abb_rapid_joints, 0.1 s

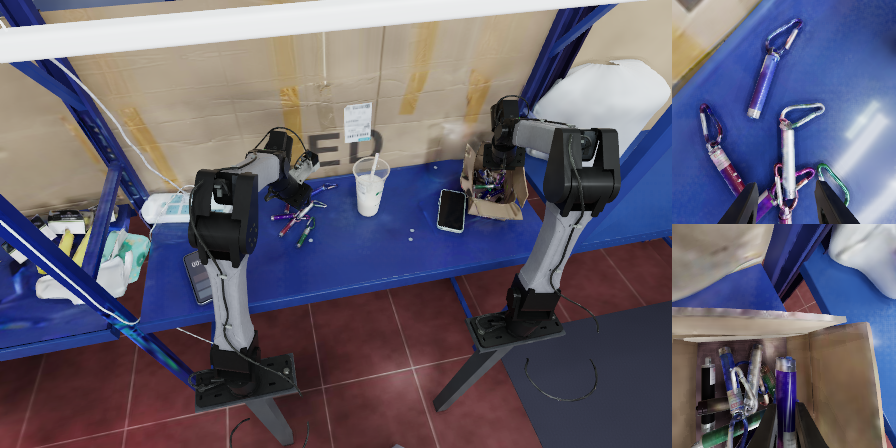R joints -12 107 77 -30 24 6, 426 -464 92, 35 -47 -81, -47 -83 29, 13. L joints -18 115 85 -35 14 26, 436 126 63, 31 -34 -89, -74 -67 0, 41. Camera -248 159 815, 61 -12 -79, -19 -98 -1
T_ROB_R: MoveAbsJ [-11.9,106.7,76.6,-30.4,23.5,6.4], vmax, fine, tool0;
T_ROB_R: g_MoveTo 13.4;
T_ROB_L: MoveAbsJ [-18.4,115.1,85.1,-35.2,13.7,25.9], vmax, fine, tool0;
T_ROB_L: g_MoveTo 40.6;

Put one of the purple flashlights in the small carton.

T_ROB_R: MoveAbsJ [-12.3,110.5,74.7,-27.8,21.7,5.6], vmax, fine, tool0;
T_ROB_R: g_MoveTo 0.0;
T_ROB_L: g_MoveTo 40.3;
